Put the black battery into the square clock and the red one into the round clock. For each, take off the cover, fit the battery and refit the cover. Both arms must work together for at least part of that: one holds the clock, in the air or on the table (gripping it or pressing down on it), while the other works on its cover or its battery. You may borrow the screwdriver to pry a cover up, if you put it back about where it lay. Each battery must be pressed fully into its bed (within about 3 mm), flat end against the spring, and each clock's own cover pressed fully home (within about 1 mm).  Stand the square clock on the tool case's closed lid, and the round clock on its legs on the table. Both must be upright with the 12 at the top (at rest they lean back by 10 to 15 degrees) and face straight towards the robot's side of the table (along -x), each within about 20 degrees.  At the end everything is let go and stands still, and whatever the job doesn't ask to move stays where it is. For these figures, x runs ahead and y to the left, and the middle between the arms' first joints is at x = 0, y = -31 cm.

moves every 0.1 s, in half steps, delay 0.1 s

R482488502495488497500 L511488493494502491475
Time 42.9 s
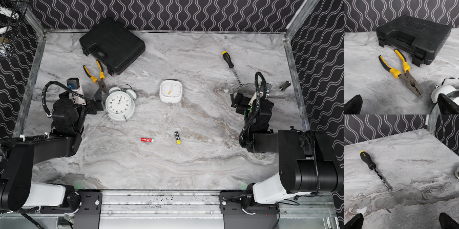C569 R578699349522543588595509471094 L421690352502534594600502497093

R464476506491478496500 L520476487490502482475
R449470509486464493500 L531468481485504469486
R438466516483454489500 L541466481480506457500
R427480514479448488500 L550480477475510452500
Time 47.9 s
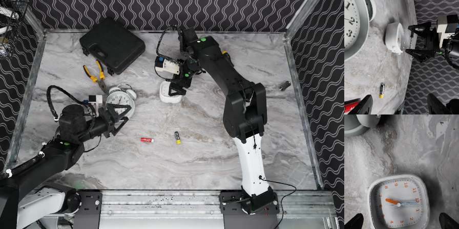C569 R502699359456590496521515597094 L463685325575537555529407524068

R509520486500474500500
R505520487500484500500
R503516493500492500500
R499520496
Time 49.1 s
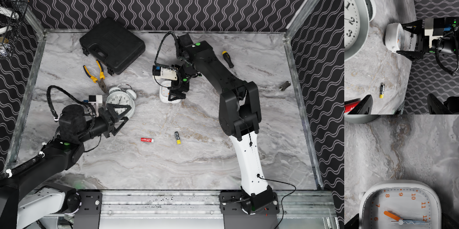C569 R499706358456589491507513599094 L463685325575537555529407524068

R492530494
R495528495
R497522495
R499516496
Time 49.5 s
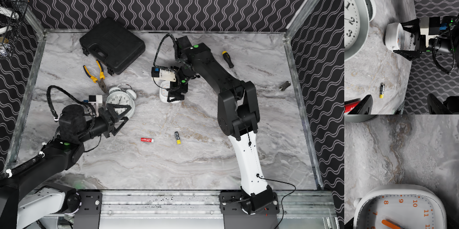C569 R498709358456589491506513599094 L463685325575537555529407524068

R501512496
R501512496
R501512496
R501510496
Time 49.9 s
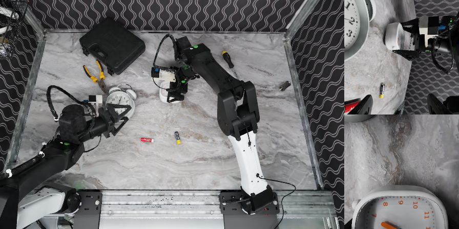C569 R498709358456589491507514599094 L463685325575537555529407524068

R501508496
R502504498
hold
hold
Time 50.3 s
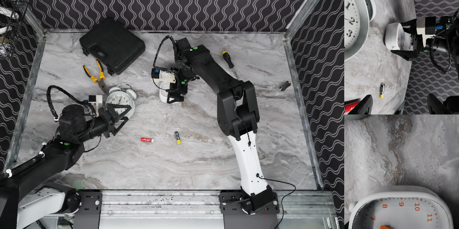C569 R498711357456589490508515599094 L463685325575537555529407524068

hold
R500498500500500500460
R500498500500500500460
R500498500500500500460
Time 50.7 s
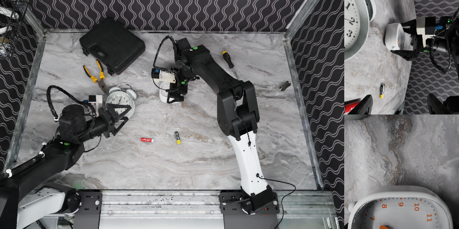C569 R498711357456589490508515599093 L463685325575537555529407524068

R502498500500500500460
R500498500500500500460
R500498500
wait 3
R497472486501492504490
R492444475502486508490
R492442475500486508490
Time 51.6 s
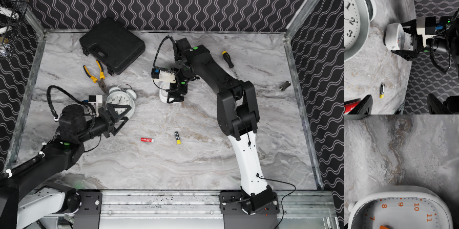C569 R498711357456589490507515599092 L463685325575537555529407524068

R483428459504478518490
R474412446508470525490
R466406432511464530490
R459404425514460536490
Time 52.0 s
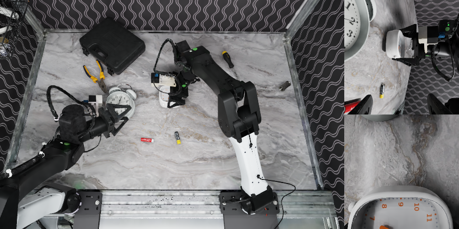C569 R497707349454587482498519598092 L463685325575537555529407524068

R467422444513468530490
R465434446513468532490
R465440444513468532490
R473446453512474528490
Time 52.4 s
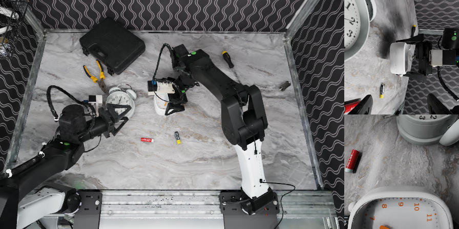C569 R493701339448582475480517597092 L463685325575538555529407524068

R468442450513470532490
R465442453516468533490
R473446463513474530490
R474450467512474528490 L514496491500506500500
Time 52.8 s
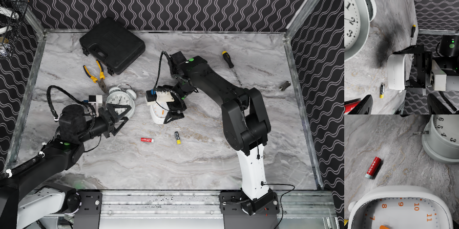C569 R490699330444577468466513593092 L463685325575538555529407524068

R478452474512478528490 L527494482500510500500
R482454475512478526490 L532492478500512500500
R485454477510480525490 L529488481502510500500
R487454487509486523490 L517486492
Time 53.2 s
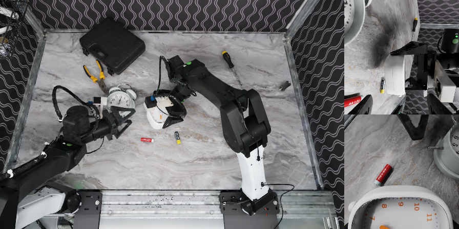C569 R487698325442573464456509589092 L466686322578539550531408524068

R490456490508490517490 L515484501
R494458493507494513490 L515486505504502499500
R495460495507496511490 L518486506
R495460495505498511490 L521486510503502497500
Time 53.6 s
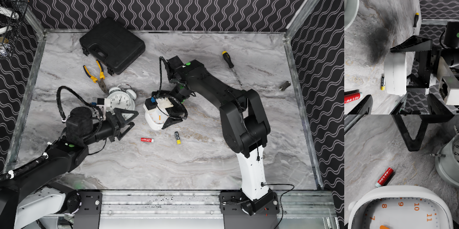C569 R487698324440571463452505587092 L469686320579540547532408523068

R495460495504498509490 L521484512505502497500
R495464497504498509490 L520478516507502494500
R497476497503498505490 L517470519509500494500
R500490498 L511468520509500494500
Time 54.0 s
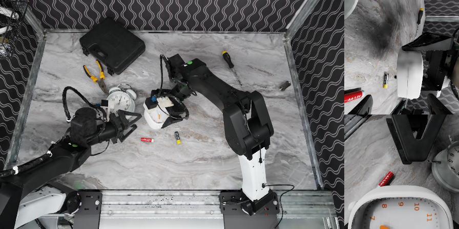C569 R486693324438570464451502587092 L471688319579542545534409524068

L508468519509498494500
L508470517509498494500
L508472517507498494500
L507474513507500494500
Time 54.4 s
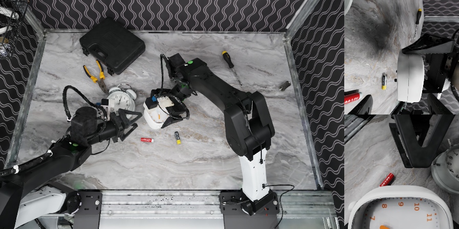C569 R486692324438569463450501587092 L471687320579541546534409523068

L504482509
L501492504
hold
hold
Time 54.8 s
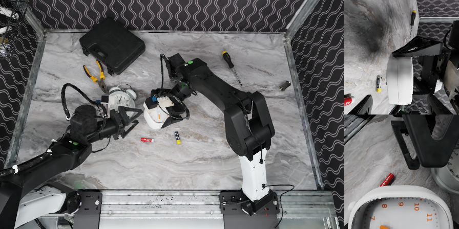C569 R486692324438569463450501587092 L472684321580538547532407521068

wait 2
L515504503
L528510508
L536514514
L535512519
L528506523504494501500
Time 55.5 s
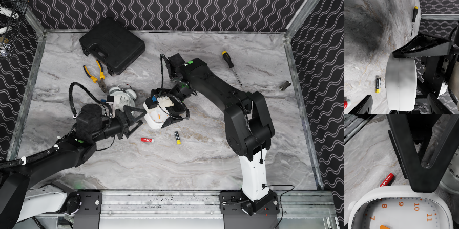C569 R486692324438569463450501587092 L477687322581539544532408522068

L514498517504494501500
L512498516504494501500
L509502514
L513508513
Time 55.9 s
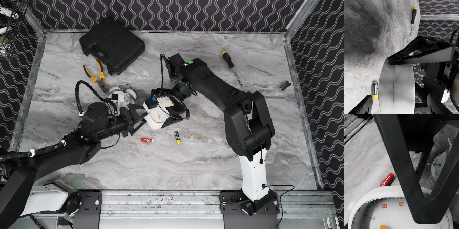C569 R486692324438569463450501587092 L480687324580538545532408521068

L513510511
L513508511
L513506511
L508504508
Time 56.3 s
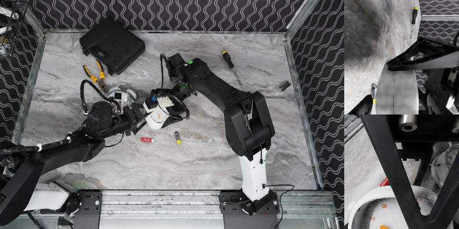C569 R486692324438569463450501587092 L482688326580538546532408521068

L503502505
L501502504
L498504502
L500504502
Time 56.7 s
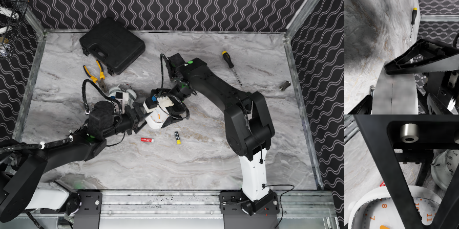C569 R486692324438569463450501587092 L483688326580538546532408521068

L500504502
L498504502
L498504500
hold
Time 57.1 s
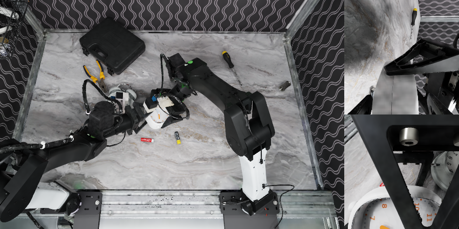C569 R486692324438569464450501587092 L483688327580538547532408521068

L500502500500500500460
L500502500500500500460
L500502498500500500460
L502496500500502498462
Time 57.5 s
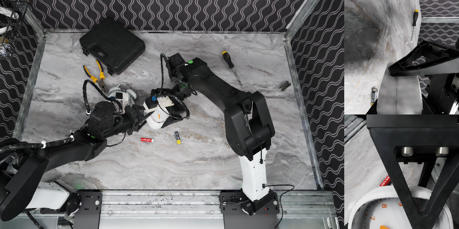C569 R486692324438569464450501587092 L483689327579539547533408521039

L502496500500502498462
L502496500500502498462
L502496500
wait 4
L502496498
L502496498
L502496498
L503496497
L503496497
L503496497
L502496498
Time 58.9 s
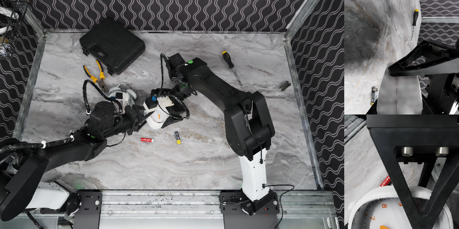C569 R486692324438569463451501587092 L483689327579539547533408521039

hold
R498502500500500500514 L502496500539518520490
L502496500575534543490
R514488507 L502498500610550563490
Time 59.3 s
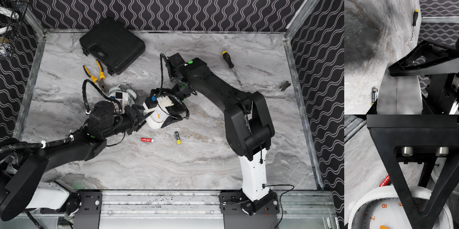C569 R486692324437569464450500587093 L483689327580538547535408516039

R528474514 L501504496625556574490
R539460520 L496512493635558582490
R551454515491504498500 L495520489643562589490
R551458517487508499500 L493524489641560589490
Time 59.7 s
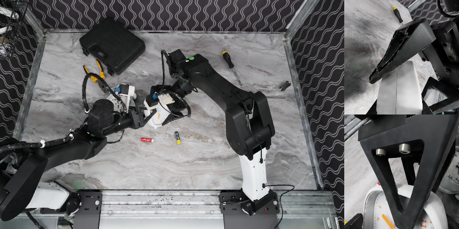C569 R487689327437570465449497586094 L484686328582534547555429456039

R546464514483510498500 L490524494641556589490
R537462520477516499500 L489524496639554588490
R533460528471522500500 L489524496638552586490
R528466526466528502500 L489524496636552586490
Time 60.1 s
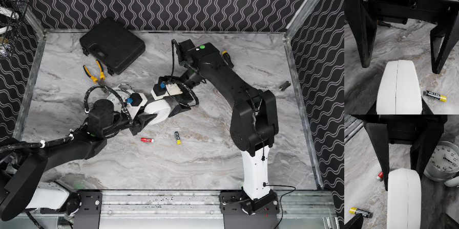C569 R493682333436569467455500589094 L484686327583534545546507411039

R524468523462534502500 L489524496636552586490
R516478509466526502500 L489524496636552586490
R508484500474518502500 L487524499636552584490
R503490495480510502500 L487524499636550584490
